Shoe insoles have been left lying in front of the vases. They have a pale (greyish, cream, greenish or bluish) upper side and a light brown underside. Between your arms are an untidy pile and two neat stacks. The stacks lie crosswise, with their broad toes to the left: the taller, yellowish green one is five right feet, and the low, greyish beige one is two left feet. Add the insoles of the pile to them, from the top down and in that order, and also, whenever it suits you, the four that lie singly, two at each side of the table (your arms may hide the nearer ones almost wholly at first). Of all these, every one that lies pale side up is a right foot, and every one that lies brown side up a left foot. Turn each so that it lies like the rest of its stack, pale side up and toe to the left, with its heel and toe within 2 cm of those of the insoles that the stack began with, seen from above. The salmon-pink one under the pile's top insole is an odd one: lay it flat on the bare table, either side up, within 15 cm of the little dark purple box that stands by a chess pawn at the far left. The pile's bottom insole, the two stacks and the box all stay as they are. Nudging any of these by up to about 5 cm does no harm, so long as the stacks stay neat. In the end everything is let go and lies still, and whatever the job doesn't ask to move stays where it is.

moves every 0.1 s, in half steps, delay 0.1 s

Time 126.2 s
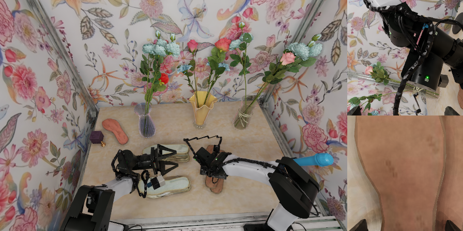C549 R544716344512592537598496478075 L499661334600493507508598481081

hold
hold
hold
hold
R500502500500500500484 L500490500
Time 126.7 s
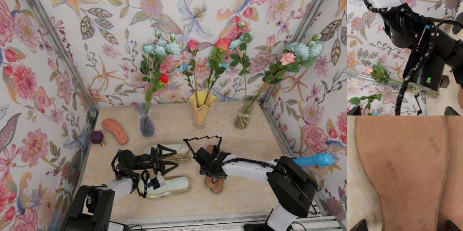C549 R543716344513592538598496478075 L499661334600493507508598481081

R500506500500500500484 L500482500
R502506499500500500471 L500472500
R502504499500500500480 L501464497501500497500
R502502499500500500485 L499462496
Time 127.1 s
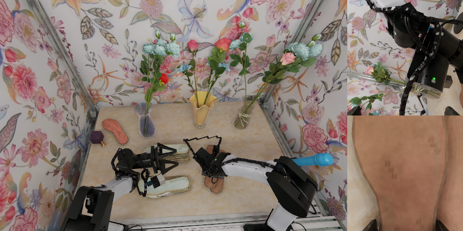C549 R543717344513592538598496478055 L499659335600493506508598482081

R501502497500500500485 L499464496
R500492500500500500485 L499474496
R500484500 L499482496
R494460499499502510490 L498492497493500500500
